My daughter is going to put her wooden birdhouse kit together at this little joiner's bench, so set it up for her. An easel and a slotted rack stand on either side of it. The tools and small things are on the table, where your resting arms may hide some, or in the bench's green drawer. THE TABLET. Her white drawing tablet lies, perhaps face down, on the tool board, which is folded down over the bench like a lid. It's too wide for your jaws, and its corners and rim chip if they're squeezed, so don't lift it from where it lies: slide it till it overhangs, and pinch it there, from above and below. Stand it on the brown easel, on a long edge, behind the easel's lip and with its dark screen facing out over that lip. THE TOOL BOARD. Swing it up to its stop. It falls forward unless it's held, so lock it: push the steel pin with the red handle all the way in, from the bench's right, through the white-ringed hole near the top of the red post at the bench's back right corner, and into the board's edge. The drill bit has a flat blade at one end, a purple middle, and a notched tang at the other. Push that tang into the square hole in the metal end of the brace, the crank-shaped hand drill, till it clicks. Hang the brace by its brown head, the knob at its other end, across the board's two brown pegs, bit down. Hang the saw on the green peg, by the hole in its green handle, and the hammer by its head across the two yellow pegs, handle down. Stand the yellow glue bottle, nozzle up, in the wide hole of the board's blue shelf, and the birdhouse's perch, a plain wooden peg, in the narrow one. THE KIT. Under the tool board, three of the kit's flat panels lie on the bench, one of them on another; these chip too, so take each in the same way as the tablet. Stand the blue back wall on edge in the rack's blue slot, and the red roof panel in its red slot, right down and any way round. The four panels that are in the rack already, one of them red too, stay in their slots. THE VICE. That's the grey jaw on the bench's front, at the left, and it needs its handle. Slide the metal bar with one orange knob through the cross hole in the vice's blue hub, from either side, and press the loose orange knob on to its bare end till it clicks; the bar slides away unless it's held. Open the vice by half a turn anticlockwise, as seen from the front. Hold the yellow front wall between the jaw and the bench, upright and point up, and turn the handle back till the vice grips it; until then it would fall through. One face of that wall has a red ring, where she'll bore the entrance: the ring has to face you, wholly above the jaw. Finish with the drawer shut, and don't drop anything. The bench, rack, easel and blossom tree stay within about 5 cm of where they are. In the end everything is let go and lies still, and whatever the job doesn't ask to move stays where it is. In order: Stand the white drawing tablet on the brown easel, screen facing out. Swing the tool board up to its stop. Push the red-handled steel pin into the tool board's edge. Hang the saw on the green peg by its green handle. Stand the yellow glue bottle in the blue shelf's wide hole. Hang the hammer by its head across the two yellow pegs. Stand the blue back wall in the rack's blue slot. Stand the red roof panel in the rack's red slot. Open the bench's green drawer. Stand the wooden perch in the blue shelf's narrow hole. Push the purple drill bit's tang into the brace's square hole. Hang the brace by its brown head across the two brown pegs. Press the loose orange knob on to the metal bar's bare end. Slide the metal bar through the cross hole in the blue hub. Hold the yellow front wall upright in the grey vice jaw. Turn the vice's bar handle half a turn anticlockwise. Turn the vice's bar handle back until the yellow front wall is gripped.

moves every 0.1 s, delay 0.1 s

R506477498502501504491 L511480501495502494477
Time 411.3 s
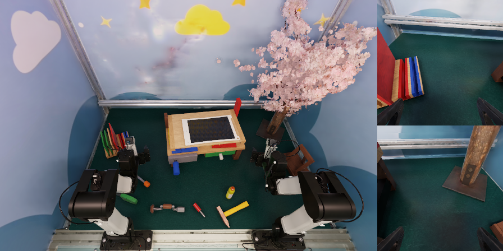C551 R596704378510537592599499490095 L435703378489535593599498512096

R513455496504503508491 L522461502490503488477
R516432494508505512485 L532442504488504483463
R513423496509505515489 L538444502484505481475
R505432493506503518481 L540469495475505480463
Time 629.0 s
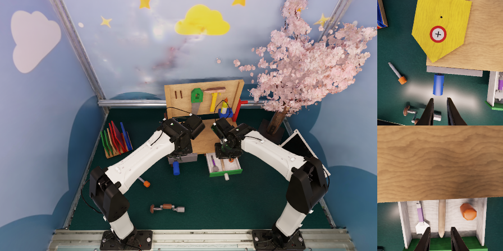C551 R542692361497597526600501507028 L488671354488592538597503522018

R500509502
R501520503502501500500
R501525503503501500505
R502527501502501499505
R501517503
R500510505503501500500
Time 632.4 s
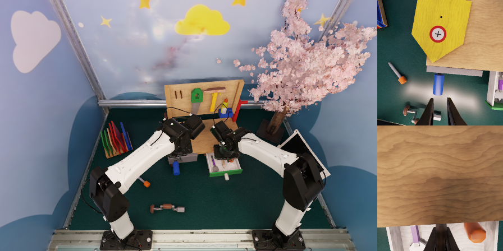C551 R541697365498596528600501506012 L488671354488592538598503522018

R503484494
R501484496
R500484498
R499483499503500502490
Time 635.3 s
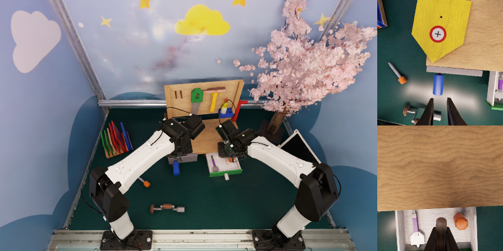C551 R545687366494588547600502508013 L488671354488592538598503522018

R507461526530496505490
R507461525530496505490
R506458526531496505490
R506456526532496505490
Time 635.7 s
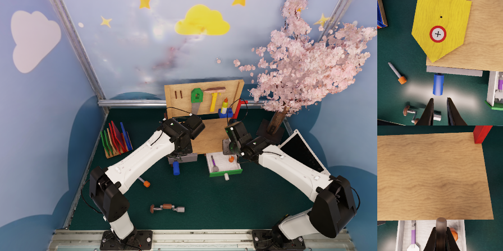C551 R548680371489574566599504512013 L488671354488592538598503522018

R506454526533496506490
R506452526533496506490
R506450525534496506490
R505447524534496506490
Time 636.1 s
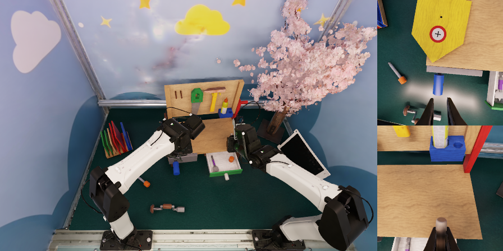C551 R551673377485555582599504515013 L488671354488592538598503522018

R504446522535496506490
R504444521535495507490
R504443519535494507490
R504441517536493507490
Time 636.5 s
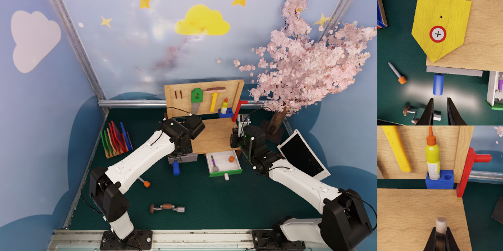C551 R555666384483532593598503517013 L488671354488592538598503522018

R502441515536493507490
R501443514536493506490
R501448515535493505490
R501451513534493504490
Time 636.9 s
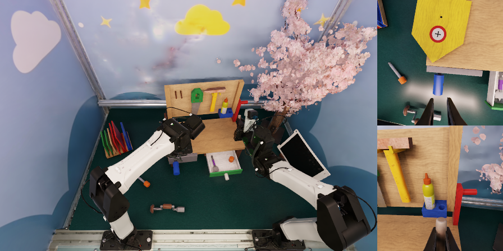C551 R557655390480504598598504520013 L488671354488592538598503522018

R499457516530493503490
R496462518527494503490
R492471521521494502490
R490472521518495502490
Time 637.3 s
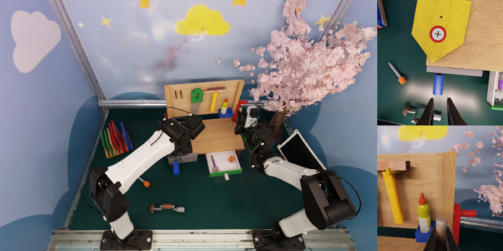C551 R558653398477487597597503523013 L488671354488592538598503522018

R490472517515496501490
R493473510513497501490
R494478509510497500490
R495482508509497500490
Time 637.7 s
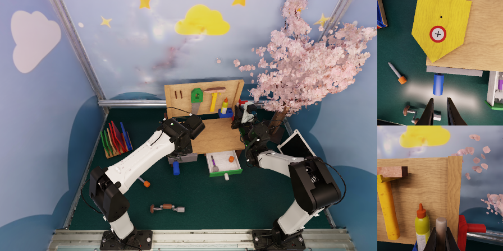C551 R556650403477480595597503525013 L488671354488592538598503522018

R495485509508497499490
R496487508507498499490
R496487507506498499490
R496486507507498499490
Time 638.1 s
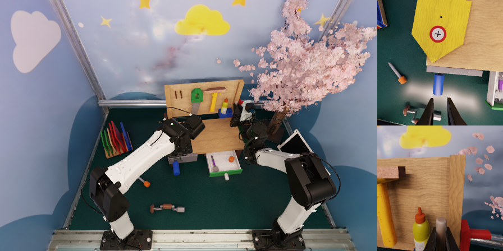C551 R555651406476479595597503525013 L488671354488592538598503522018

R496487507507498499490
R496488505506498499490
R497487502506498499490
R498484500506498500490
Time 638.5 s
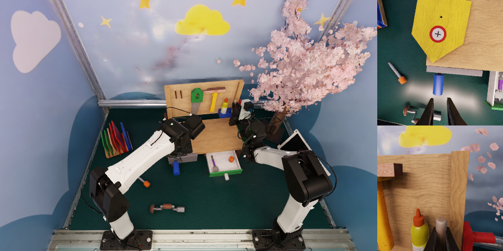C551 R554652408476479595597502525013 L488671354488592538598503522018

R498484500506498500490
R498484500506498500490
R498485500506498499490
R498487500505498499490
R499492499504498499490
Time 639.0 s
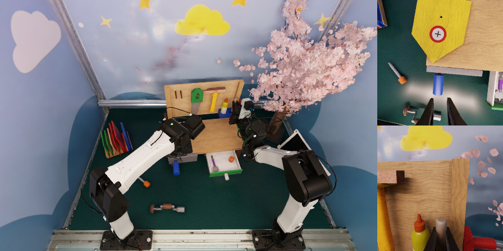C551 R554648408475475594597502526013 L488671354488592538598503522018

R499497500
hold
hold
hold
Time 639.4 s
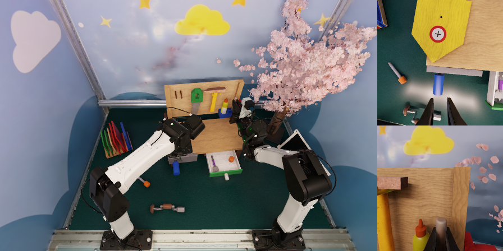C551 R553648408474474593596500527013 L488671354488592538598503522018

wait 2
R500501503
R499502505
R499503507
R499504507
R499504507
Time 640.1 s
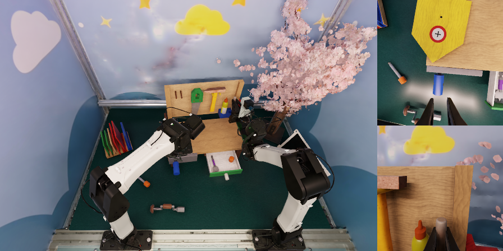C551 R553648410474474593596500527013 L488671354488592538598503522018

R499503506
R499505504
R500507502
R500507501
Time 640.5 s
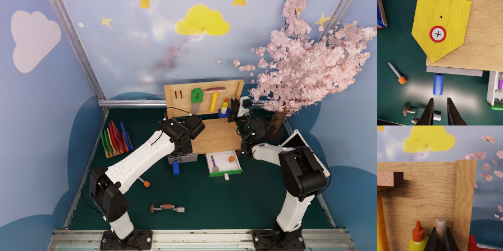C551 R552649412474474593596500527013 L488671354488592538598503522018

R500508500
R500509500
R501510499
R501512499
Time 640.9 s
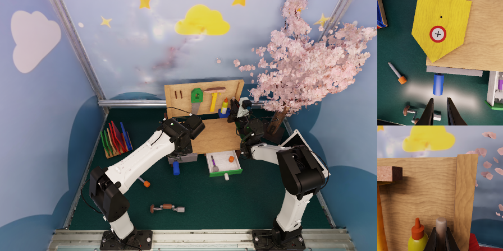C551 R552651412474473593596500527013 L488671354488592538598503522018

R501514499
R501515498
R501515498
R501515498
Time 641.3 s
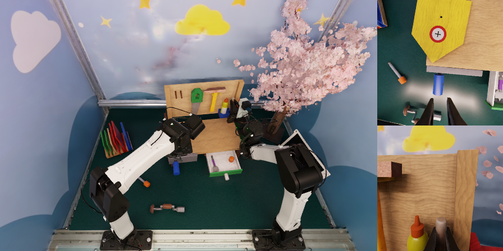C551 R552652412474471592596500527013 L488671354488592538598503522018

R501514497
R501515498497501500490
R501514498496501500490
R501514498496501500490
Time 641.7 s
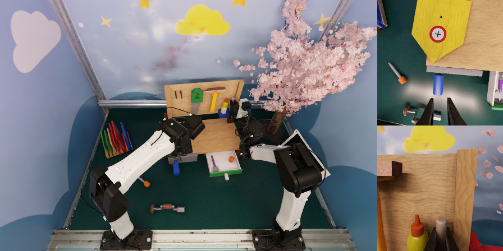C551 R552652412474471592596500527013 L488671354488592538598503522018

R500514497496500500490
R500514497496500499490
R500511498497500500490
R500506499
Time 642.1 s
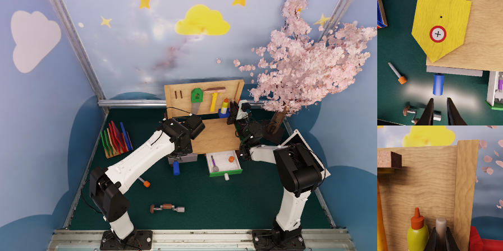C551 R552655412474473593596500527013 L488671354488592538598503522018

R500504500
R500506500
R500508500
R500510500
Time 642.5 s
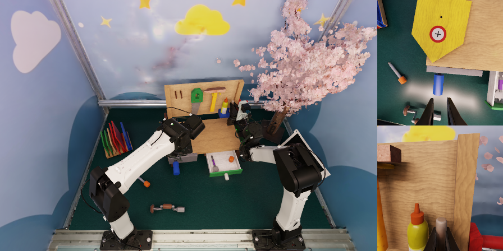C551 R552656412474474593596500527013 L488671354488592538598503522018

R501508500
R501507500
R500507500
R500507499
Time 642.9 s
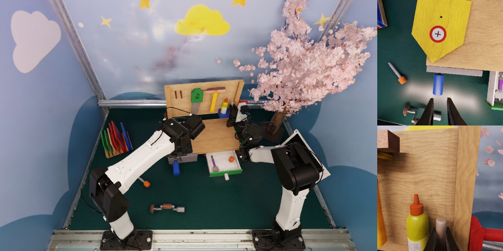C551 R552659412474474593596500527013 L488671354488592538598503522018

R500507499
R501507499
R501507500
R501507500
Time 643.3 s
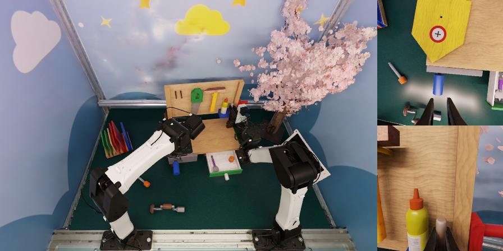C551 R552660412474473593596500527013 L488671354488592538598503522018

R500506500
R500506500
R500507500
R500507500
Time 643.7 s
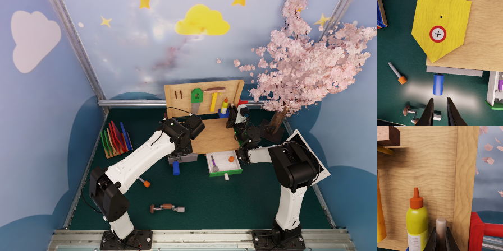C551 R552660412474472592596500527013 L488671354488592538598503522018

R500506500
R500506501
R500500500500500500490
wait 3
R500500500500500500514
hold
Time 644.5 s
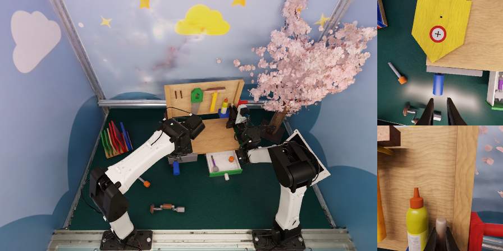C551 R552660412474472592596500527014 L488671354488592538598503522018

R500500500500500500505
R500496501501500500494
R500494500
R500494499
